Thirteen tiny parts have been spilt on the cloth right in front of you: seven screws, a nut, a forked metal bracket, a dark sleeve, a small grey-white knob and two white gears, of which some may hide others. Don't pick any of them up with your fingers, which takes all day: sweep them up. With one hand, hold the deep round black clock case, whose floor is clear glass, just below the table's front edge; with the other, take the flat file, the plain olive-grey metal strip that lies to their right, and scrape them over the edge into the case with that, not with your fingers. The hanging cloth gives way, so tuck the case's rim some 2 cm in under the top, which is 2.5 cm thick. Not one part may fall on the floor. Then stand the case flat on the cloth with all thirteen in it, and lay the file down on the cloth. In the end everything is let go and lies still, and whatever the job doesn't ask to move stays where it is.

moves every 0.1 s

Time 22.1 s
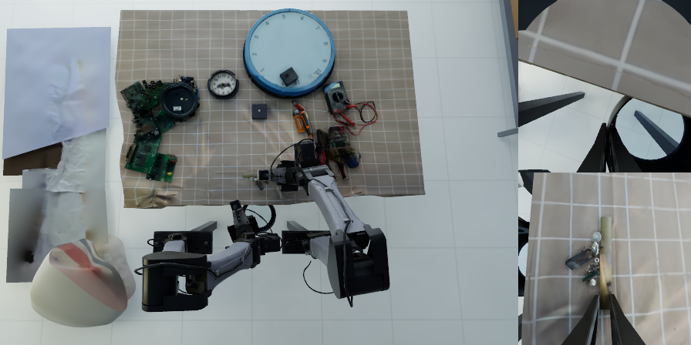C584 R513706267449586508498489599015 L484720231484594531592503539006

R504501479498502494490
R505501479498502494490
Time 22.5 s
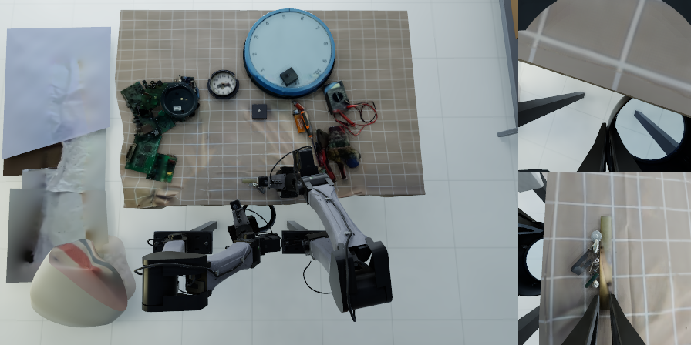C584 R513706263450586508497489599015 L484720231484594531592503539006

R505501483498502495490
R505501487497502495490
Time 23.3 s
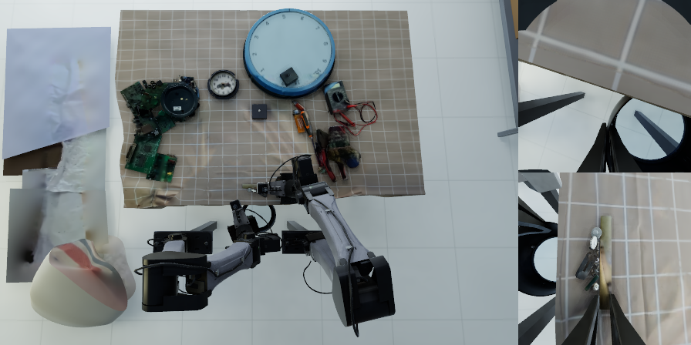C584 R513706258451587510498488599015 L484720231484594531592503539006

R505501491496502495490
R505501491496501495490
R505501491496501495490
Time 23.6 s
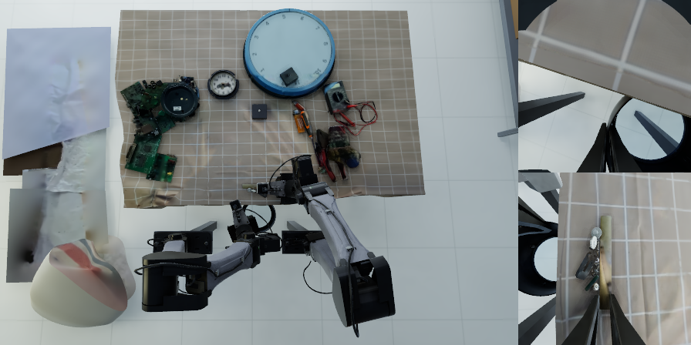C584 R513706257451587510498488599015 L484720231484594531592503539006

R505501491496501495490
R505501492497501495490
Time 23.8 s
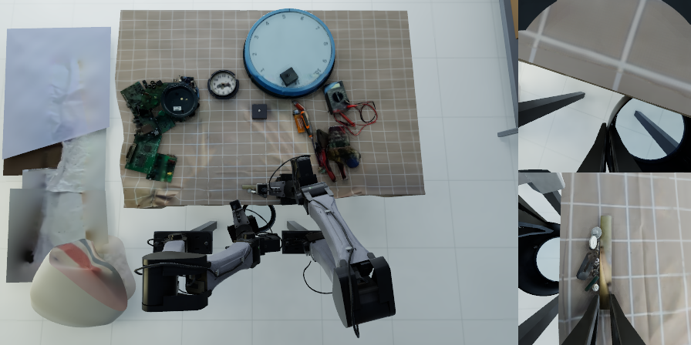C584 R513706256452587508498489599015 L484720231484594531592503539006

R505501494498501496490
R505500497499501497490
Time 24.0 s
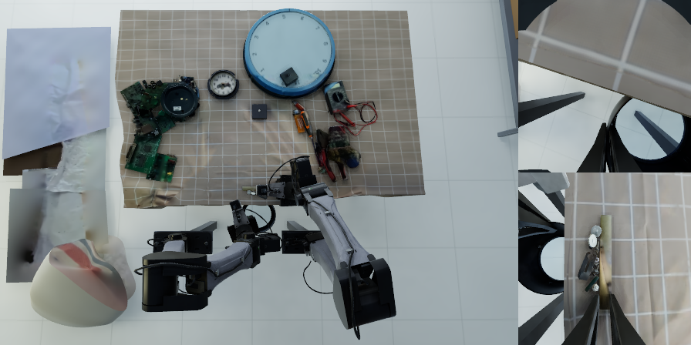C584 R513706255453588507498491600015 L484720231484594531592503539006

R504500500
R503501501
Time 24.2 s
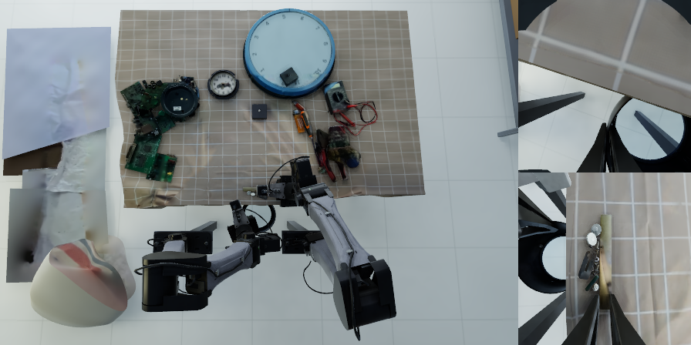C584 R514706255453588507498492600015 L484720231484594531592503539006

R502500502
R502500502
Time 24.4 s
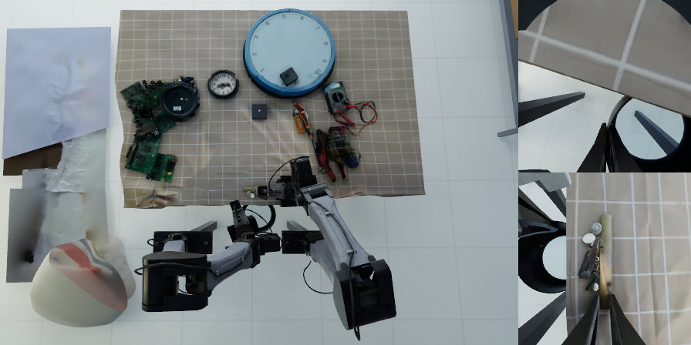C584 R514706255453588506498492600015 L484720231484594531592503539006

R502500503
R501500503
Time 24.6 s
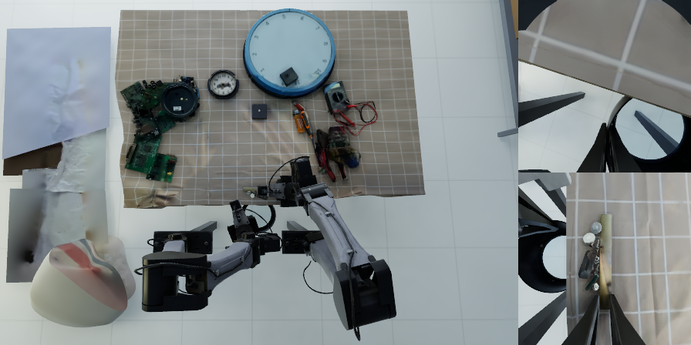C584 R514706255454588506498492600015 L484720231484594531592503539006

R501500503
R501500503
R501500503
R501500503
R500500499 L503500504
R500500494 L506500509
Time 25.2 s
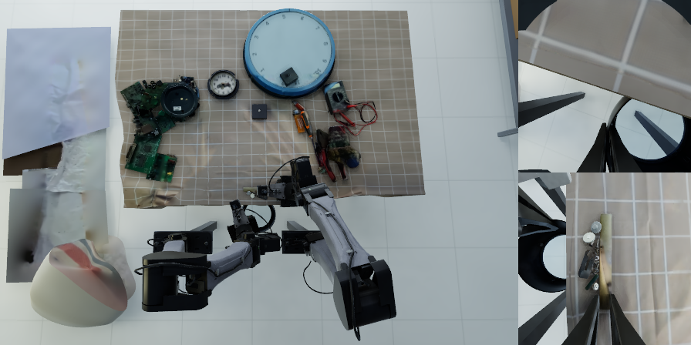C584 R514706255454589506498492600015 L484720231484594531592503539006

R501500490 L506500508
R499500486 L508499505
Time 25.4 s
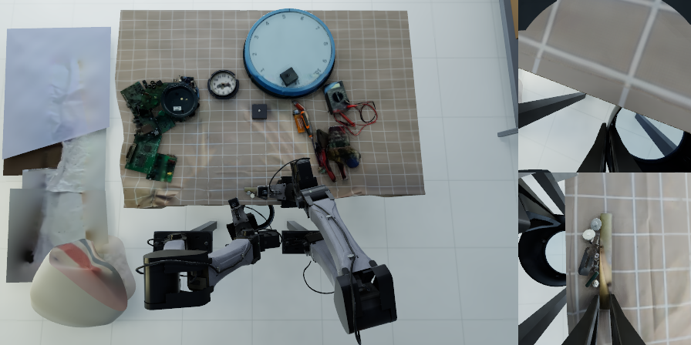C584 R515705254456589509499489599015 L482721233482594530591504542006

R497501482 L510498502501503498495
R496501480497499502490 L511498501501503498495
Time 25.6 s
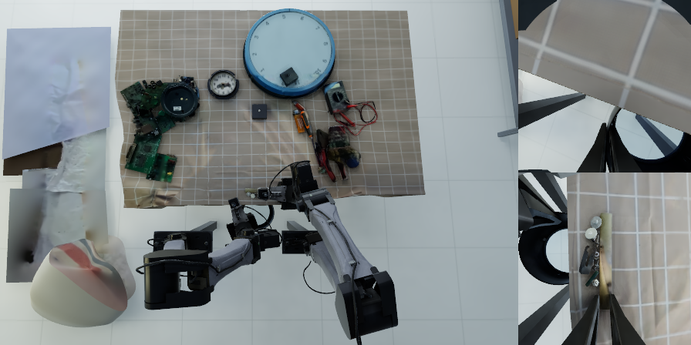C584 R516705253457590510499488599015 L482721233482594530591504541006

R495501478497499502490 L511498501501503498495
R495502477496498503490 L511498502501503498495
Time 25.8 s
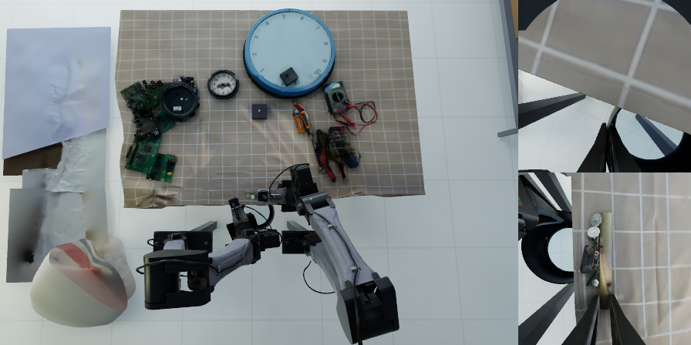C584 R516705251458590511498487599015 L483721233482594530591504541006

R495502476496499503490 L510497501501503498495
R494501477496499504490 L509498501
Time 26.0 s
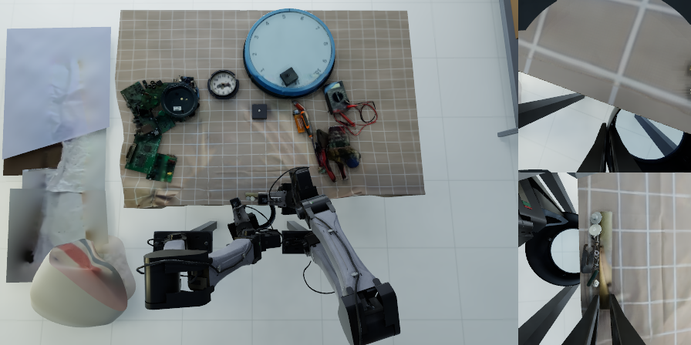C584 R516705249459591511498487599015 L484721233483594530592504540006

R494501478496499504490 L505498501
R493501480496499504490 L503499502
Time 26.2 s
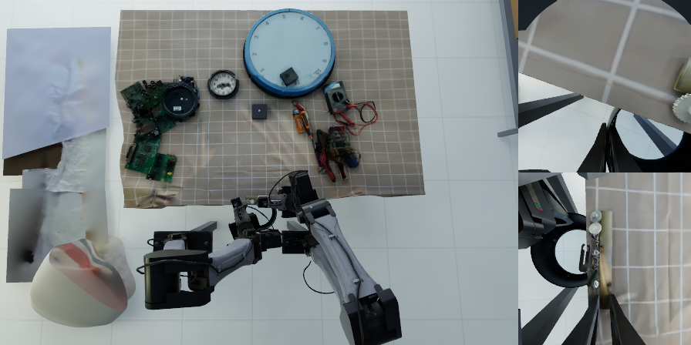C584 R517706247460591511498487599015 L485721233484594530592503540006

R493500482496499504490
R493500482496499505490
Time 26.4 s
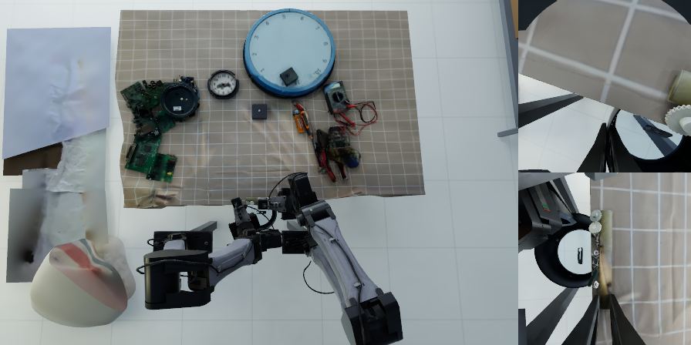C584 R517706245460591511498487599015 L485720233484594531592503539006

R493500482496499505490
R492500483496499505490
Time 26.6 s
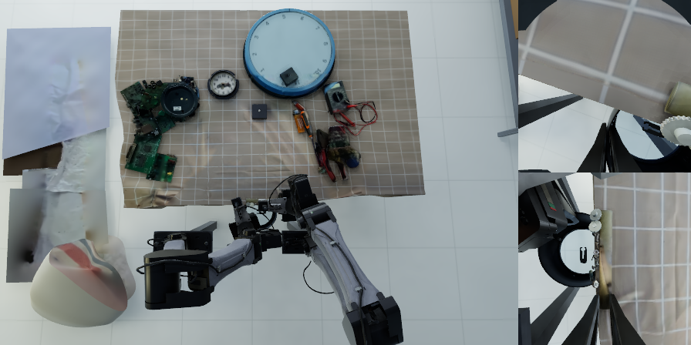C584 R517705244460591511498487599015 L485720234484594531592503539006

R492500485496498505490
R492500489496499505490
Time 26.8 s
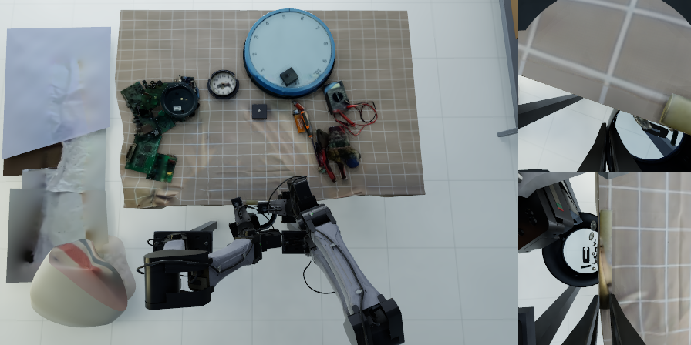C584 R517706243461591510498488599015 L485720234484594531592503539006

R492500491496499506490
R491500491497499506490
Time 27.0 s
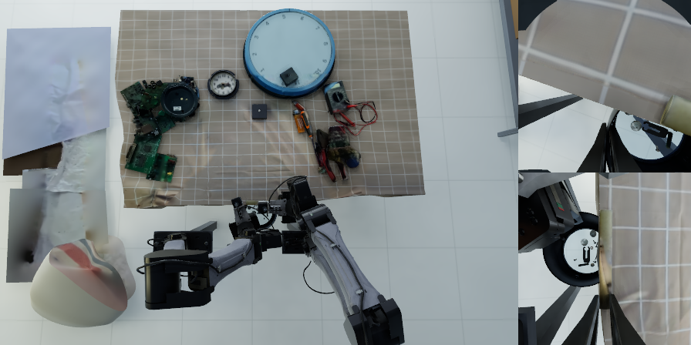C584 R517706243461591510498488599015 L485720234484594531592503539006

R491500492497498506490
R491500492497498506490
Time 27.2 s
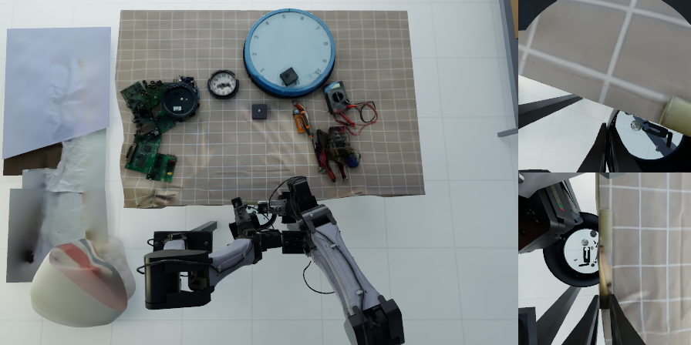C584 R517706243461591510498488599015 L485720234484594531592503539006

R492500493497498506490
R492499494497498505490
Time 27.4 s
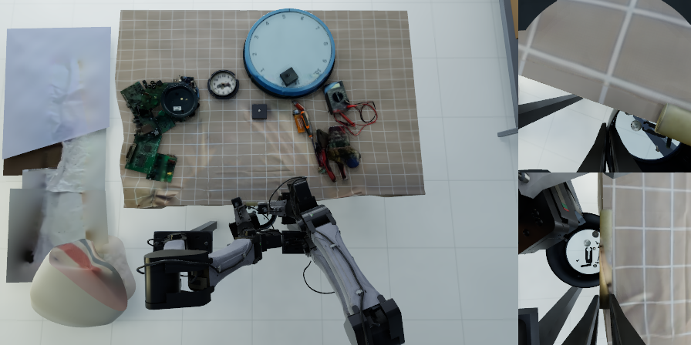C584 R517706241460591509498489599015 L485720234484594531592503539006

R493498496498499505490
R493498497499499504490
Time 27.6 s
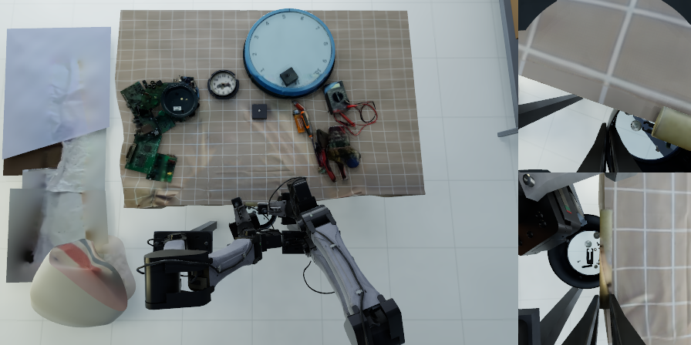C584 R516706241459591508497490599015 L485720234484594531592503539006

R494498498499499504490
R496498500
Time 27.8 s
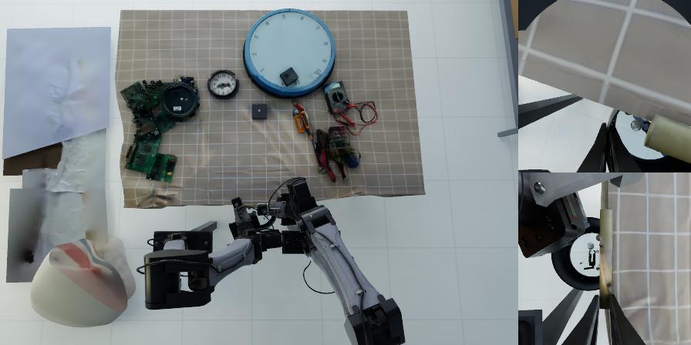C584 R515706240457590507497491600015 L485720234484594531592503539006

R498498502
R499498503
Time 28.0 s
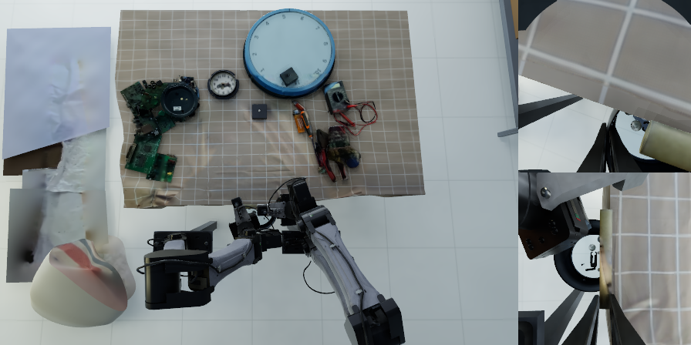C584 R515706240456590506496492600015 L485720234484594531592503539006

R500498504
R500499504
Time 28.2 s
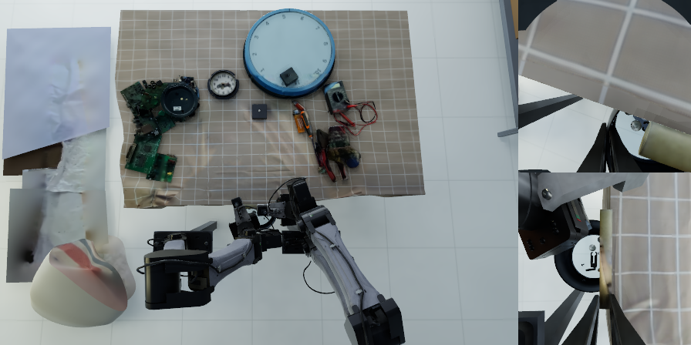C584 R515706240456590506496492600015 L485720234484594531592503539006

R500499504
R500499504
R500499503
R500499503
R499498504
R502494506501500502490 L499500494500502500495
R504490509501500505490 L498500487500505500495
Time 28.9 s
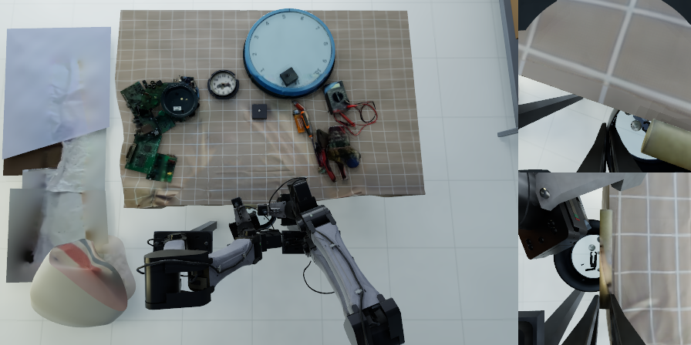C584 R515706240455589506498492600015 L485720233484594532592503538006

R509484516500499506490 L496500482500508500495
R513479521499497506490 L494500480500509500495
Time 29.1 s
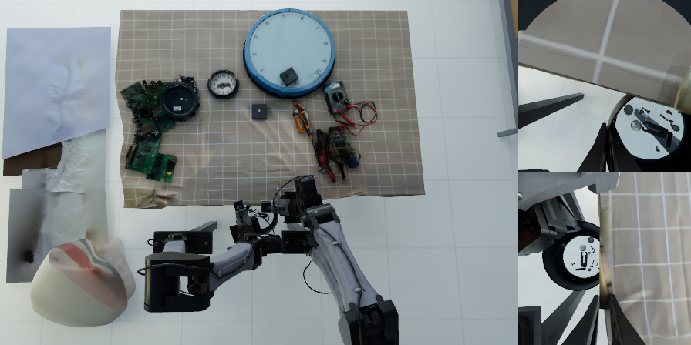C584 R518704243453588507501492600015 L486721230486594532594503533006

R513477524498495505490 L490500481500508500495
R513479521497494503490 L491498482500508499495
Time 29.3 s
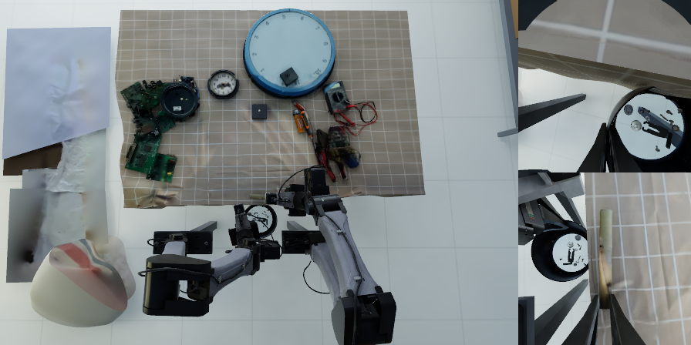C584 R520702247452588507503494600015 L485721228486593533596504529006

R509485517496493502490 L492488485500507498495
R506488518497494502490 L492479489499505498495
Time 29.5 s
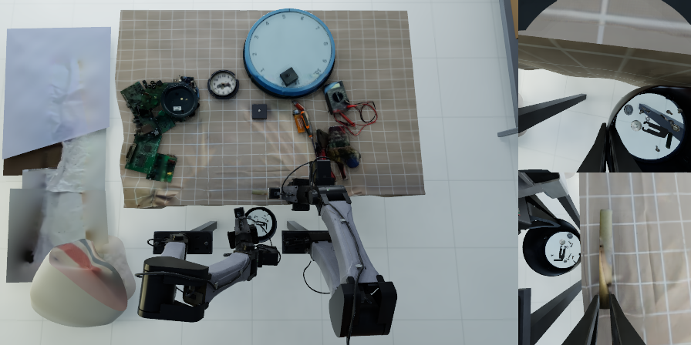C584 R522700252451587504501496600015 L485720225490594534597502523006

R504494517497495501490 L489467494499503499495
R504497517498496499490 L481460498
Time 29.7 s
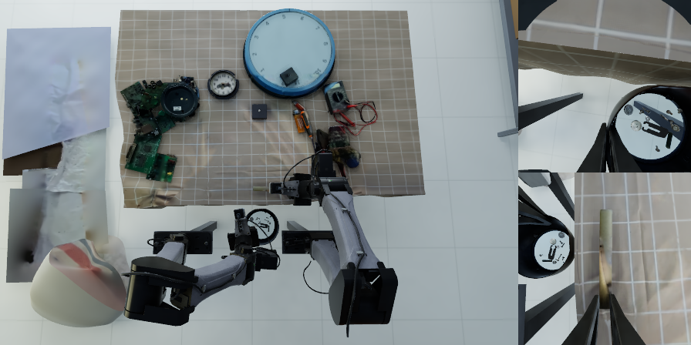C584 R523700255451587502499497600015 L486715224494594533598499522006

R503500516499497498490 L476456500500502504495
R504503515500498497490 L477454500500503505495
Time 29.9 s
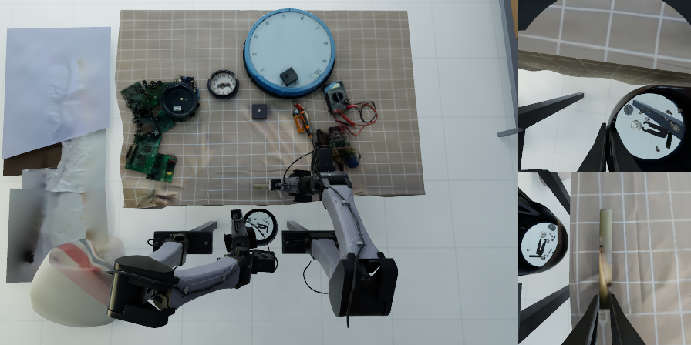C584 R523700257451587500498499600015 L485709224495594533598498522006

R505505514500498496490 L478452500500503506495
R505506514502499496490 L478452500500504506495
